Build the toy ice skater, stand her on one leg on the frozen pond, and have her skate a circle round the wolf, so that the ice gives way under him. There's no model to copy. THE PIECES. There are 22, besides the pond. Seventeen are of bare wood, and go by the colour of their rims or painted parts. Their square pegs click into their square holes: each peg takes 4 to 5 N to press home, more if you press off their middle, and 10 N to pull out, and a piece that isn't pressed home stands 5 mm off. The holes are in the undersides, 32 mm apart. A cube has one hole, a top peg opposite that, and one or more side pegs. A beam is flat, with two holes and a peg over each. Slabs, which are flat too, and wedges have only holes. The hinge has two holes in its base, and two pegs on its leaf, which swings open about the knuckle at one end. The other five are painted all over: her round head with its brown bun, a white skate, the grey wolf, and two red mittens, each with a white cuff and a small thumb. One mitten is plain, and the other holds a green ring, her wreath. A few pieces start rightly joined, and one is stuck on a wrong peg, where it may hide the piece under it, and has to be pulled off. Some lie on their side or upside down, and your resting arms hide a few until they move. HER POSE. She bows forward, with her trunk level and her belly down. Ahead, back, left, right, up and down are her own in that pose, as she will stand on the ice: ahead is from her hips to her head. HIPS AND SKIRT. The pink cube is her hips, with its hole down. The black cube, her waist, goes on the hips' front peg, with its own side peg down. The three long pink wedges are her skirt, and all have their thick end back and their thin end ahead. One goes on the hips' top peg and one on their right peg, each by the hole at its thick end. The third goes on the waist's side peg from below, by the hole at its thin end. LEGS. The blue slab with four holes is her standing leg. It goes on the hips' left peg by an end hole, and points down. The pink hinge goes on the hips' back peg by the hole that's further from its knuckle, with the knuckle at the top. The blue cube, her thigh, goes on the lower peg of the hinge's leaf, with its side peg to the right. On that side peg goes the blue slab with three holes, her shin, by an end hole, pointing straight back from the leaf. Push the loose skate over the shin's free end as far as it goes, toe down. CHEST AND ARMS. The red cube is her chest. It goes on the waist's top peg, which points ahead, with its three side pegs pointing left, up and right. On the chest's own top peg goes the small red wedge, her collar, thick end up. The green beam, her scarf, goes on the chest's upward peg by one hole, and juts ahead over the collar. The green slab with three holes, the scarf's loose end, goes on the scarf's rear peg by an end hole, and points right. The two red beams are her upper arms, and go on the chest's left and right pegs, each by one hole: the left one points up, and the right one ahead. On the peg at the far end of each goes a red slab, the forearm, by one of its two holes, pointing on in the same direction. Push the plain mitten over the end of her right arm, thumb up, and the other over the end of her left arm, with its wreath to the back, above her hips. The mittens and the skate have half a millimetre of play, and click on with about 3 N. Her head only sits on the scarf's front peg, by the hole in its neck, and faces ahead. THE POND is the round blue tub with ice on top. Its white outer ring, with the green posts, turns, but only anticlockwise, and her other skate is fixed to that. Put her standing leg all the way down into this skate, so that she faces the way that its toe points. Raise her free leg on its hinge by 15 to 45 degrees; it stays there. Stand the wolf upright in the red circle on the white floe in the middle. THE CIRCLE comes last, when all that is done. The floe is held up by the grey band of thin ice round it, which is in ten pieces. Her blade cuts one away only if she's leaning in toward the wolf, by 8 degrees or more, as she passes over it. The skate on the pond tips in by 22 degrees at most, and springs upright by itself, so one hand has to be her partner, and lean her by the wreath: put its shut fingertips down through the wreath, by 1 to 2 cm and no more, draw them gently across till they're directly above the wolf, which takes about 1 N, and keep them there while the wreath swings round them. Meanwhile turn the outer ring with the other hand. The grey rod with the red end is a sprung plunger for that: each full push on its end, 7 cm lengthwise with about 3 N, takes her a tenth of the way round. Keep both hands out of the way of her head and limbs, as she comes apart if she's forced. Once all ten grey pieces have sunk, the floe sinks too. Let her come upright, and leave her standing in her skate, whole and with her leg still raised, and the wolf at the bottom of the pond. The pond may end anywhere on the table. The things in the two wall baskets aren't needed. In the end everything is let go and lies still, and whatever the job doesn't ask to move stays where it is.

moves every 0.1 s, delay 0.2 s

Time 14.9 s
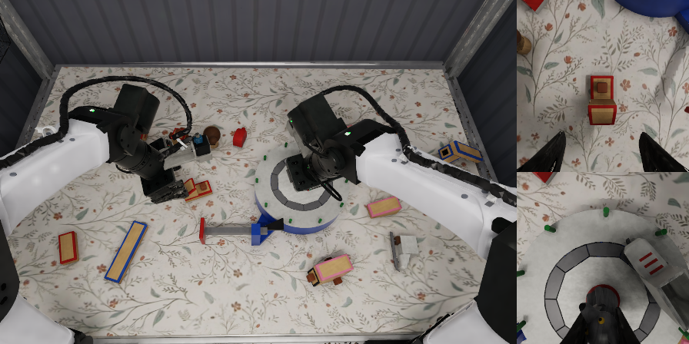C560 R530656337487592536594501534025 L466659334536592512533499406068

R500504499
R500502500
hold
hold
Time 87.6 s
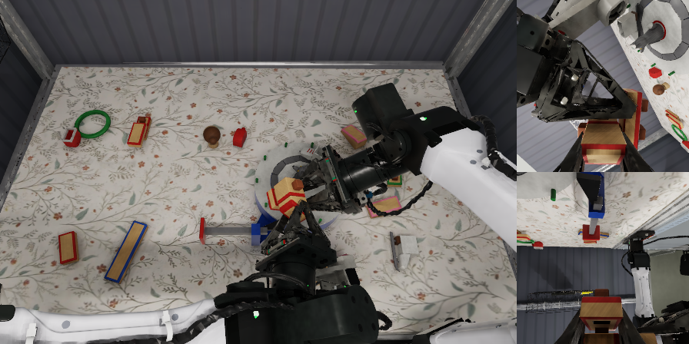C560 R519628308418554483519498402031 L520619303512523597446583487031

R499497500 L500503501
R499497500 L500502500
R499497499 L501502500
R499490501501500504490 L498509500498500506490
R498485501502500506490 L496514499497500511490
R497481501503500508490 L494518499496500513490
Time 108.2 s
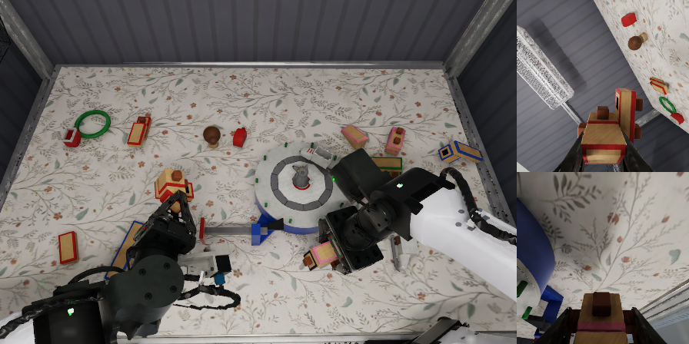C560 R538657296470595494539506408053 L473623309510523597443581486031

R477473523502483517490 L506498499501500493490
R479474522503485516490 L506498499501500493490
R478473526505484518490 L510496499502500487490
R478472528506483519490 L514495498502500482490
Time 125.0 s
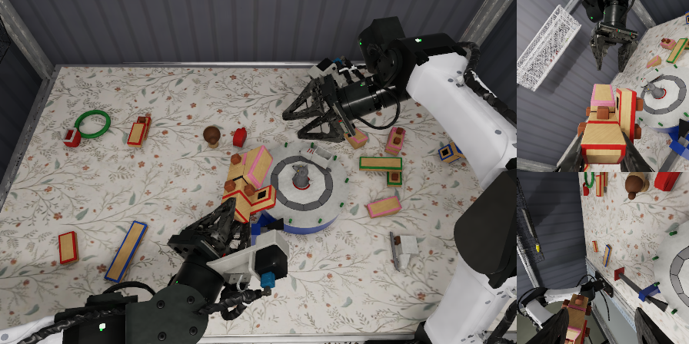C560 R522622342415552494552585501061 L497612298540518590553575461031

R532533513521490485500 L486500486482499493490
R534534512521488484500 L493502489488500494490
R535533511520487483500 L500503492492501496490
R537534509519486482500 L505501494496502496490
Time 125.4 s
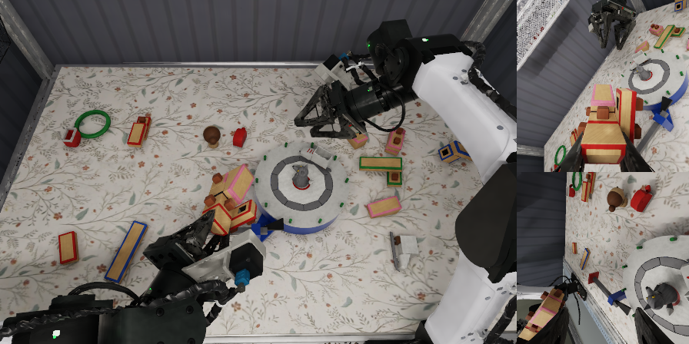C560 R529629346422562499560576524061 L490612295537532587556567451031

R538534508518486482500 L508496495497502495490
R539532507517485481500 L510493495498502494490
R540533505516484481500 L510492495499502493490
R541535504514483481500 L510491496500502493490
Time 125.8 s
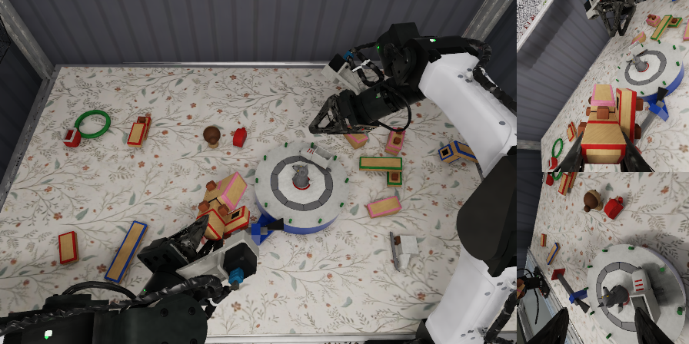C560 R538635350432573505566559547061 L489615294536536586555567449031

R541535502513482480500 L511491496500502493490
R542535501511481480500 L510491496500502493490
R543534499510480480500 L510491496500502494490
R544533499509479480500 L510491496500502493490
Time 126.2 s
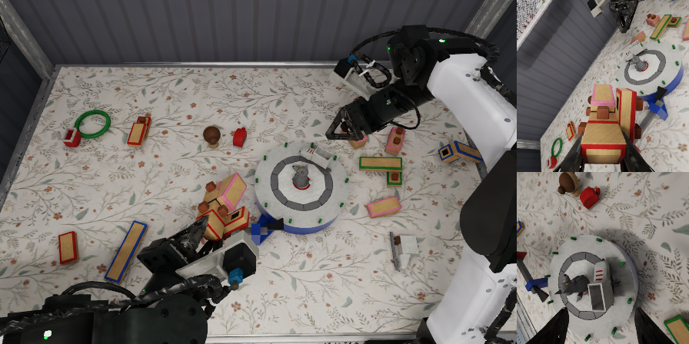C560 R548642353444582508564537567061 L489615294536536586555566449031

R545532497508479480500 L510491496500502493490
R545531495506479480500 L510491496500502493490
R545530494505478480500 L510491496500502493490
R545529493504478480500 L510491496500502494490
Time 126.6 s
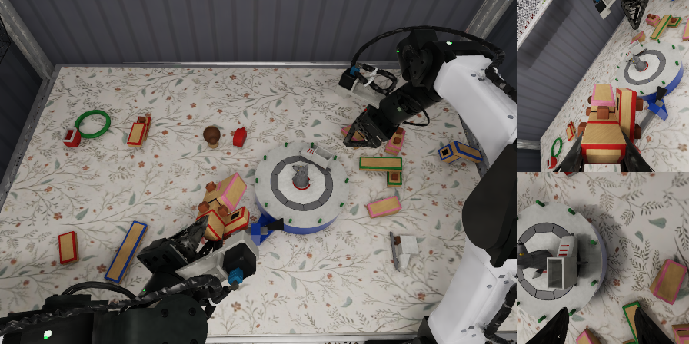C560 R559648355457590509554518582061 L489615294536536586555566449031

R543527492502479481500 L509491497500502494490
R535524491500483484500 L508492499500501494490
R531521490498486486500 L507492500500501495490
R527519489497488488500 L507493500500501495490
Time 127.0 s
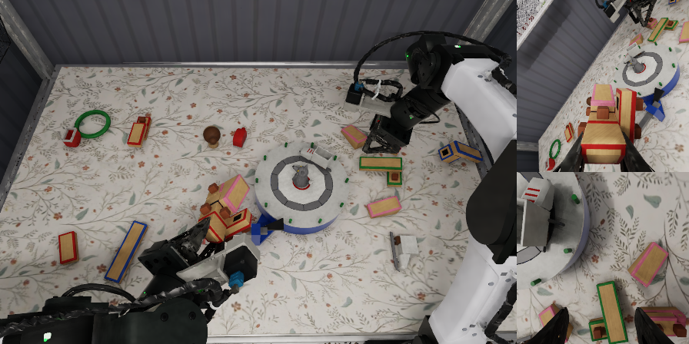C560 R569652355470595509538503592061 L490615293538535586555566448031

R526518489496490490500 L506493500500501496490
R524518488495491491500 L506493499500501496490
R521517488495493492500 L506493499500501496490
R519516488495494492500 L506493500500501496490
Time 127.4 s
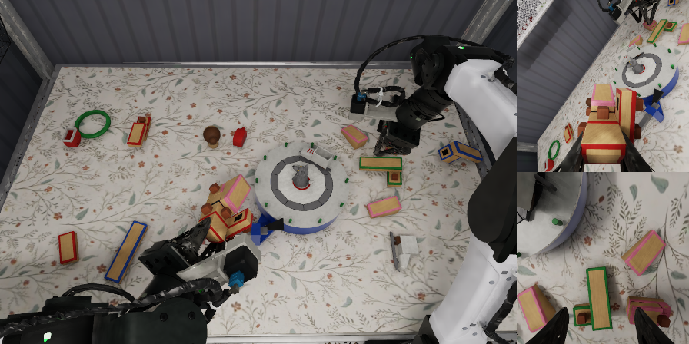C560 R574654355477597509527498596061 L490615293538535585555565448031

R518515488494495493500 L506493500500501496490
R519515487494495493500 L506493500500501496490
R519515487494496494500 L506493499500501496490
R516513488494498495500 L506493500500501496490
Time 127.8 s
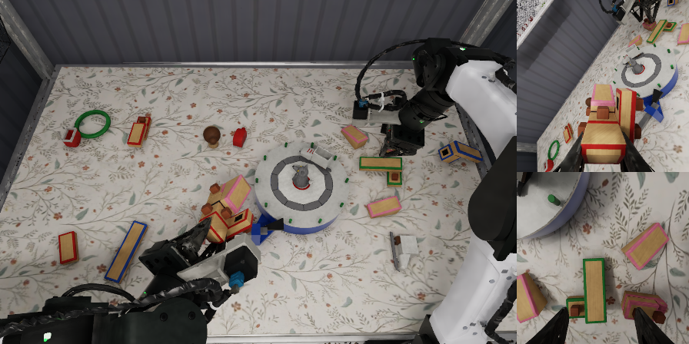C560 R577656355481598508520496598061 L490615293539535585555565448031

R512513487494499496500 L505494500500500496490
R510512487493500496500 L504495500500500497490
R509512487493501497500 L504495500
R509511487493502497500 L504495500
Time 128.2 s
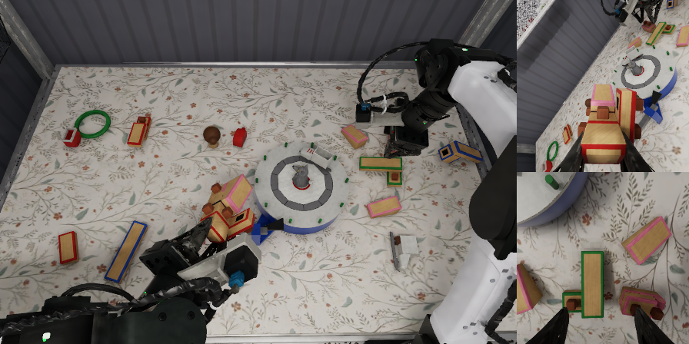C560 R578656355483598508517495598061 L491614293539535585556564448031

R509511488494502497500 L504496500
R508511488494502497500 L504497500
R508511488494502498500 L503497500
R508511487493502498500 L503497500
R508511487493502498500 L503497500
R508511487493502498500 L503497500
R508511488493502498500 L503497500
R508511488494502498500 L503497500
R507510489494501498500 L503498500
R507508490495501498500 L502498500
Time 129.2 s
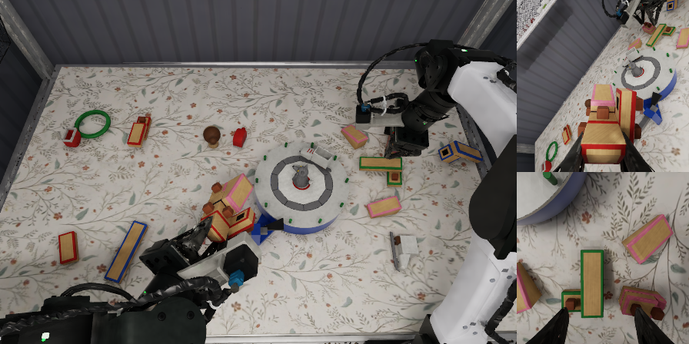C560 R579657355484598508517495598061 L491613293539535585557563448031

R506507491495501498500
R506506491495501498500
R506506491495501498500
R506506491495501498500
R506506491496501498500
R506506491496501498500
R505506491496501499500
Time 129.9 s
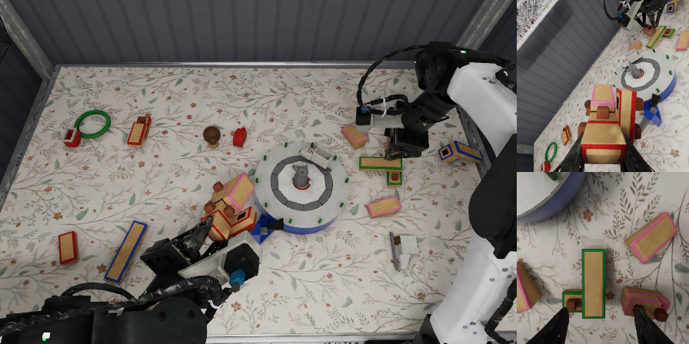C560 R579657355484599507517496598061 L491613293540534585557563448031

R505505492496501499500
R504505492496501499500
R504505492496501499500
R504505492496501499500
R504504492496501499500
R504504492496501499500
R503504493497501499500
R503504494497501499500
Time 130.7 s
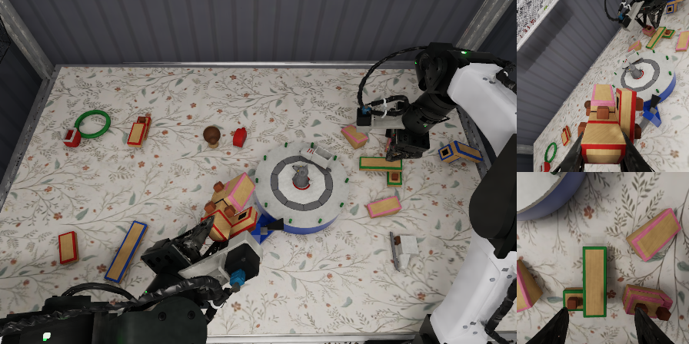C560 R580658354485599506517497598061 L491613293540534585558563448031

R502504494497501499500
R502504494
R502503494
R502503494
R502503495
R501503495
R502503495
R502503495
R502503495
R502503495
R502503495
R501503495
R501502496
R501502497
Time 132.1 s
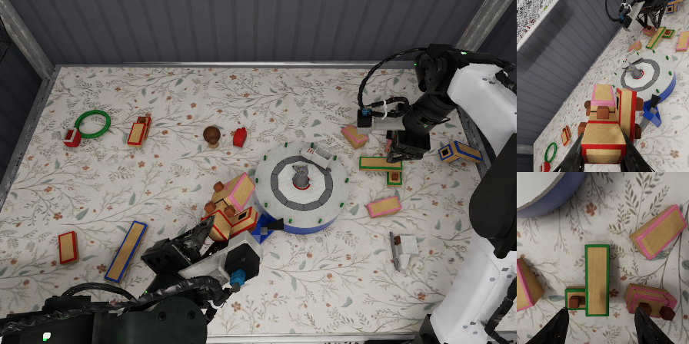C560 R580658353486599505517498598061 L491613293540534585558563448031

R500501498
R500501498
R498510498
R496519498
R496518500500500501500
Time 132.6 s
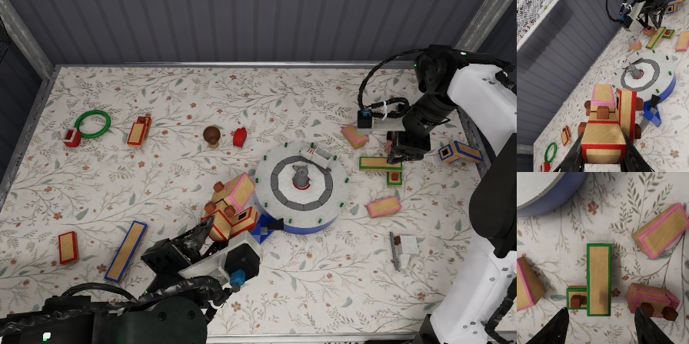C560 R581659353486599504517499598061 L491613293540534585558563448031

R495517504
R495515507
R494514507
R495510507
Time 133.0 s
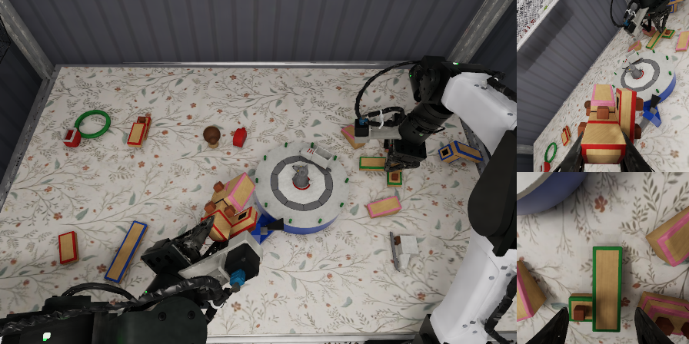C560 R580665351486599501517501598061 L491613293540534585558563448031

R495509507
R495508506
R494509505
R494510504
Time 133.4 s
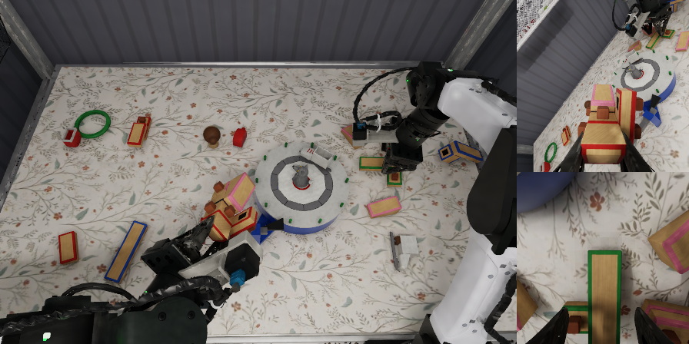C560 R580668352486599502518501598061 L491613293540534585558563448031

R493510505
R493509504
R493506505
R493503504
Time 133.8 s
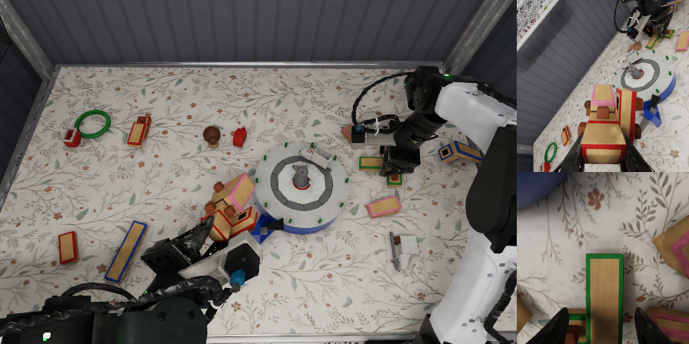C560 R580671352486599502518501598061 L491613293540534585558563448031

R493501504
R493500503
R493500503
R493500502
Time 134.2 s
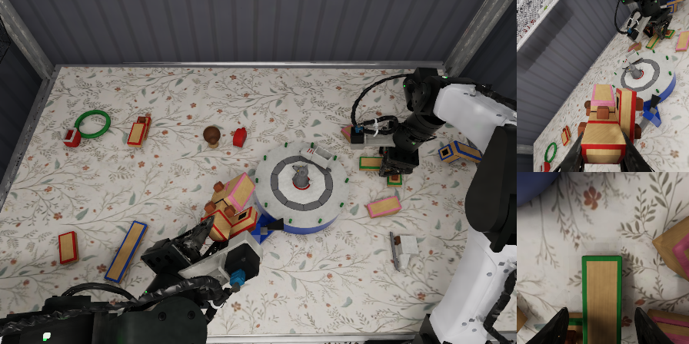C560 R580672352486599503518500598061 L491613293540534585558563448031

R493500502
R493500503
R493500503
R493500503
R493500503
R493500503
R493500503
R494500502
R496500501
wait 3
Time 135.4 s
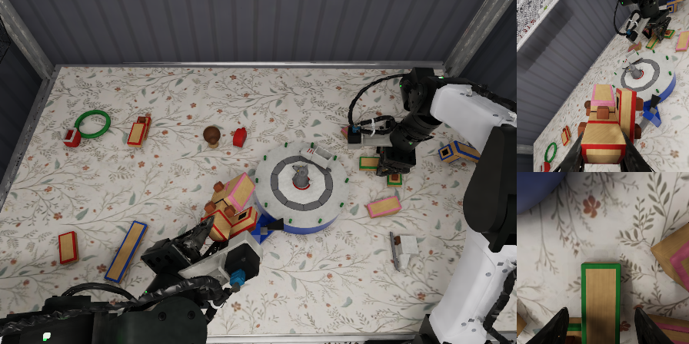C560 R579672352486599503518499598061 L491613293540534585558563448031

R499499500500500501460
R499499501500500501460
R499499501500500501460
R499499501500500501471
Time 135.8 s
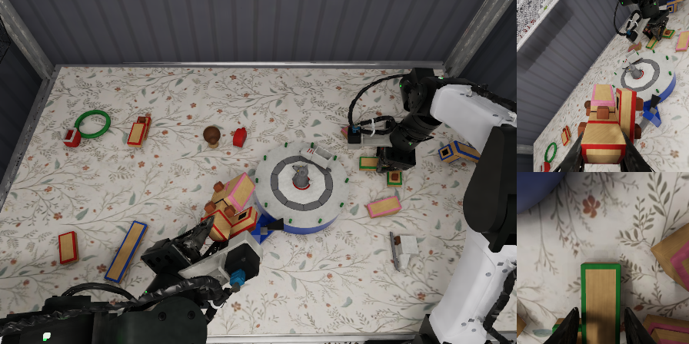C560 R579672352486599503518499598030 L491613293540534585558563448031

R499499501500500501471
R499499501500500501471
R499488501
R499476502
R492457503502502503490
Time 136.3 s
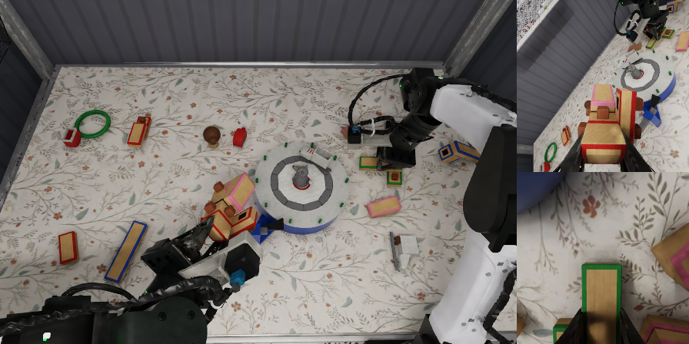C560 R579672352486599503518500598030 L491613293540534585558563448031

R485443502504505505490
R469441499506509511490
R456440497508512516490
R448440497510514520490
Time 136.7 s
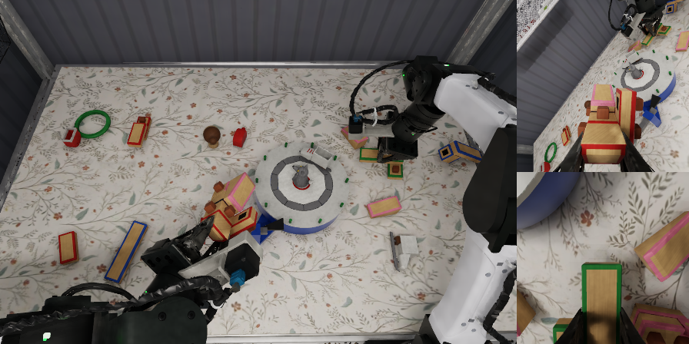C560 R575663354482598505522499598030 L491613293540534585558563448031

R444444497510515523490
R444448494508514525490
R444449494507514527490
R444445492506513528490
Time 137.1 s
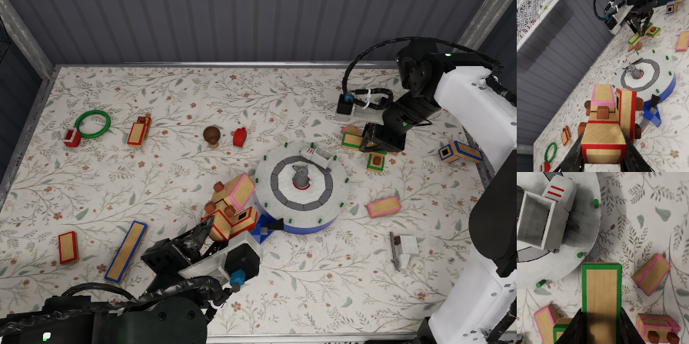C560 R559649352466593514533498594030 L491613293540534585558563448031

R445442489505511529490
R445438485504509530490
R446437481503507531490
R449436476501505532490
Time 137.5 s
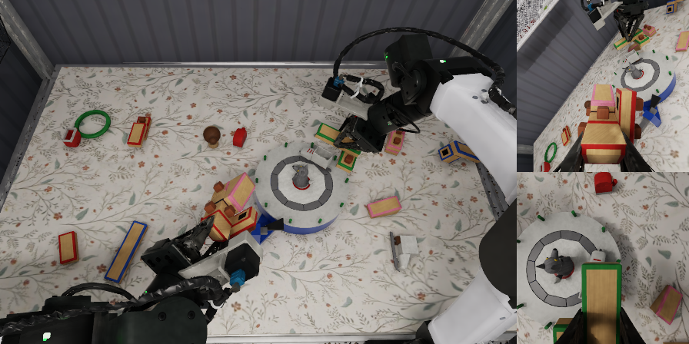C560 R543638347446582520543507590030 L491613293540534585558563448031

R451435472499503532490
R454434467497501532490
R456433463496499531490
R460434458495496530490
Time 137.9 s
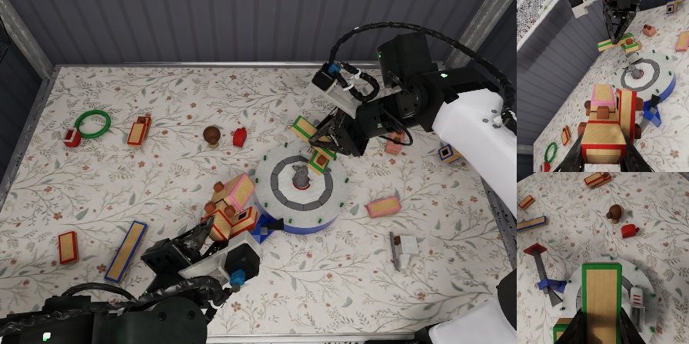C560 R528624338428566519544523587030 L491613293540534585558563448031

R464434455494494530490
R469435450493492529490
R473437447492490527490
R475448453494490523490
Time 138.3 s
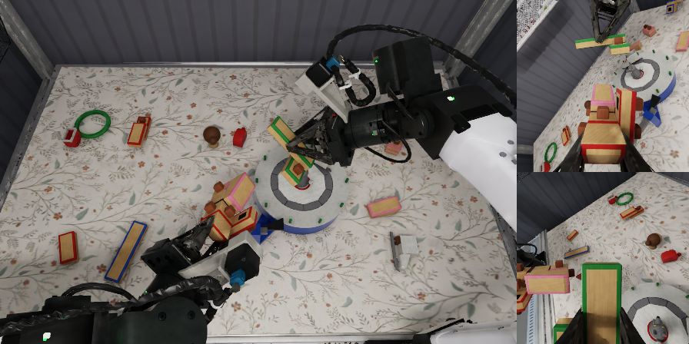C560 R516611325413548510533542584030 L491613293540534585558563448031

R478460463496491518490
R482472473499493514490
R485477480501495511490
R489478485503496510490
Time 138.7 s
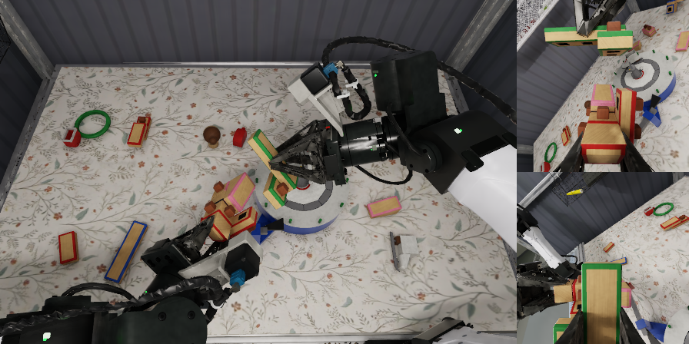C560 R508603312406534498519556581030 L491613293540534585558563448031

R491478489506498509490
R492480492508499508490
R493482494509499507490
R493484496509500506490
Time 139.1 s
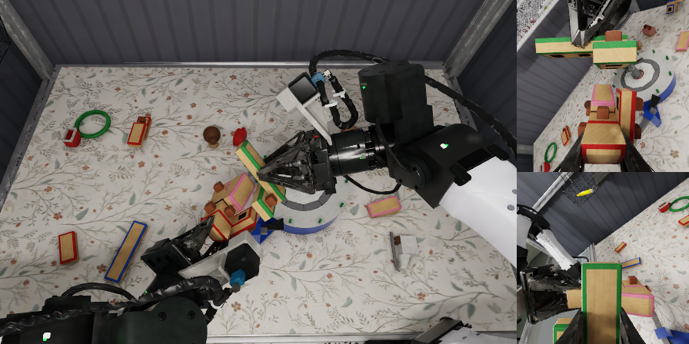C560 R505603308405530494515561578030 L491613293540534585558563448031

R493484498509501506490
R493486498509501505490
R495485500510502505490
R498484502510502505490
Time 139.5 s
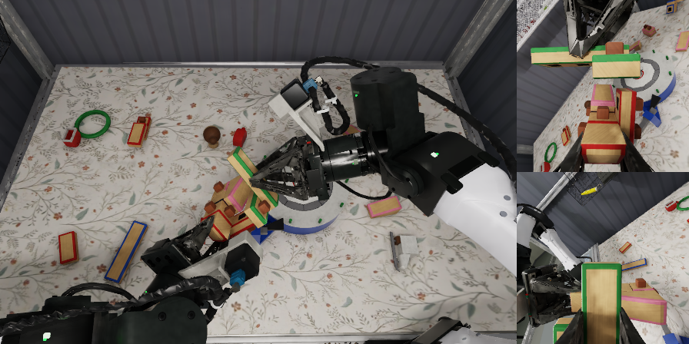C560 R502604306405529492512562578030 L491613293540534585558563448031

R500484503510502505490
R501483503510502505490
R501483503510502505490
R501483503510502505490
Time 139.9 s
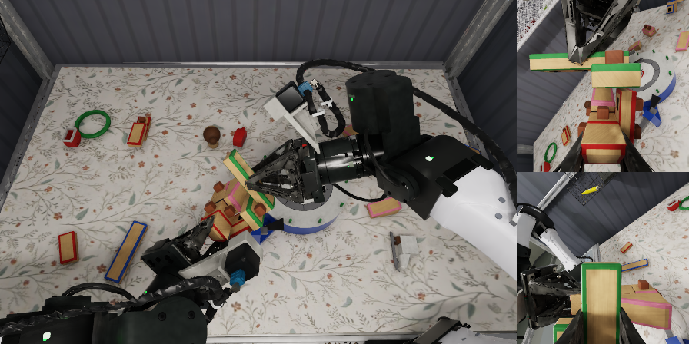C560 R501604306405529492512561578030 L491613293540534585558563448031

R501484503509502505490
R501484502509502504490
R501484502509502504490
R501483502509502504490
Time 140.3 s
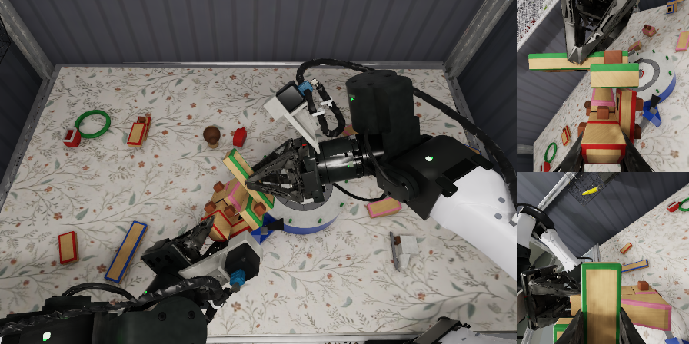C560 R501604306404528492512561578030 L491613293540534585558563448031

R501483502509502504490
R501483502509502504490
R501483502509502504490
R501483502509502504490
R501484502509502504490
R500488502507501504490
R500493502505501502490
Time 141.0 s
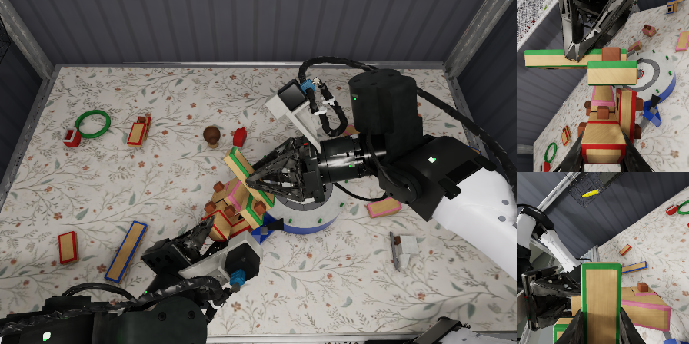C560 R502601306404527495512558581030 L491613293540534585558563448031

R499498502
hold
hold
hold
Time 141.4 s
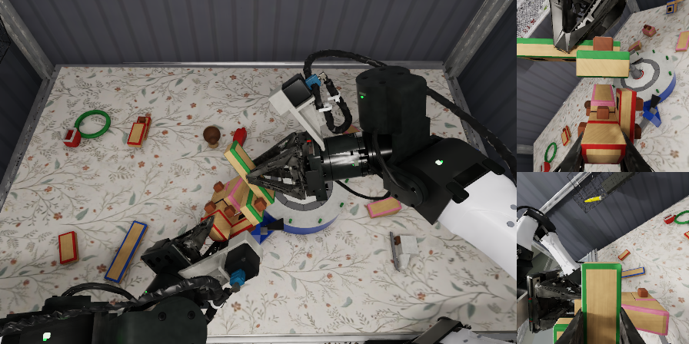C560 R502600306404526496512556582030 L491613293540534585558563448031

R497502500
R494505499500500500490
R491508498
R491509499
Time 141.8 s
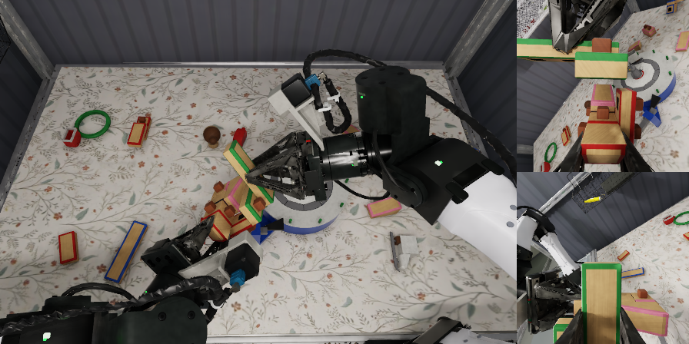C560 R501600306403526496511555583031 L491613293540534585558563448031

R493508501
R494507502
R493508502
R492509501
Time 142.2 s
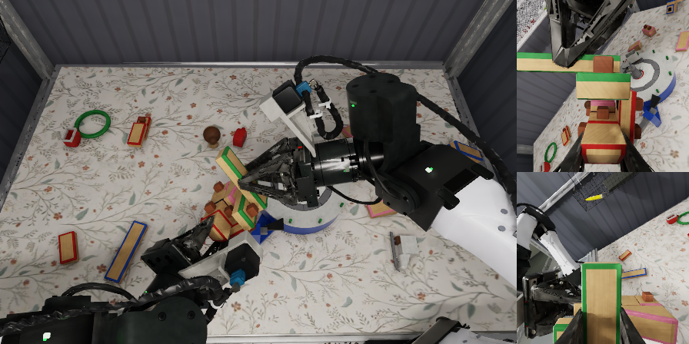C560 R499601305403526496511555583031 L491613293540534585558563448031

R493510501
R495510503
R496510504
R495510503
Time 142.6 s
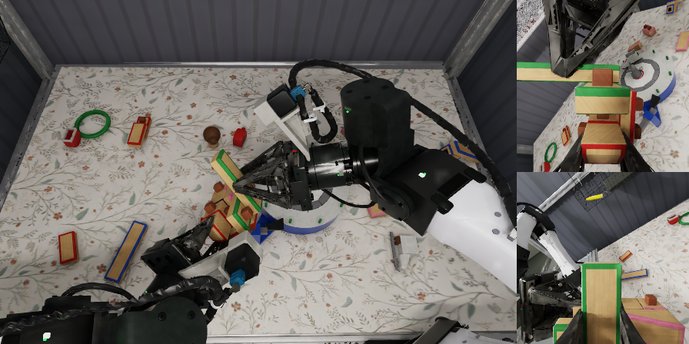C560 R497602304403525496511554583031 L491613293540534585558563448031

R496509503
R497508503
R498507504
R498507504
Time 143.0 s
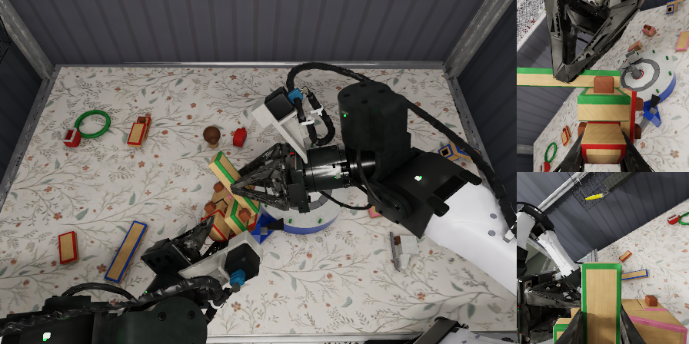C560 R496603304403525496511554583031 L491613293540534585558563448031

R498508504
R498508504
R498507503
R498506503
R499506503
R499506503
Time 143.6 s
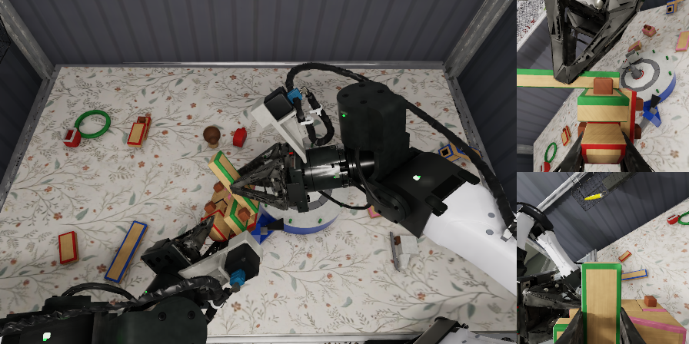C560 R496603304403525496511554583031 L491613293540534585558563448031

R499506502
R498506502
R498506502
R499506502
R499506502
R499506502
R499506502
R499506502
R499505502
R499504502
R499502501
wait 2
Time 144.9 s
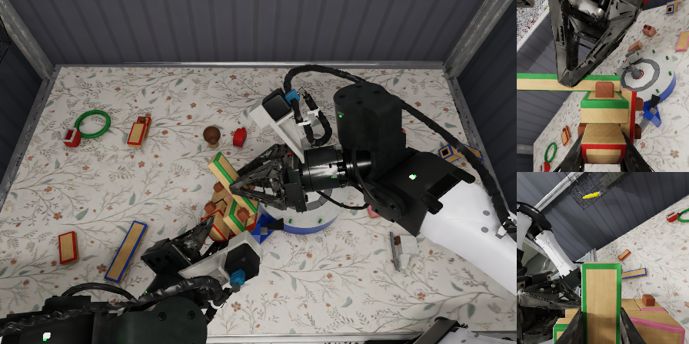C560 R496604305404526496512555582031 L491613293540534585558563448031

R499501500
R497502500
R496503499
R495503499
R497502499
R498501500
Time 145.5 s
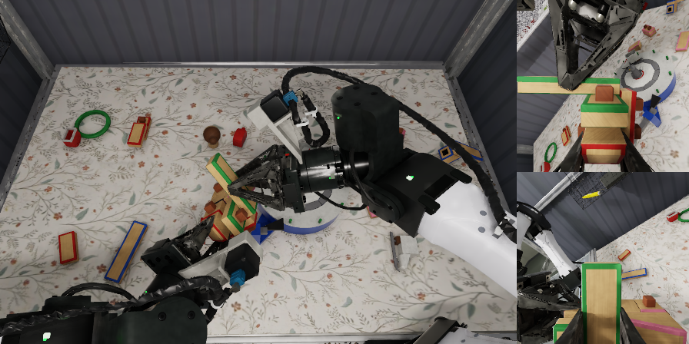C560 R495605305404526496512555582031 L491613293540534585558563448031

hold
hold
hold
hold
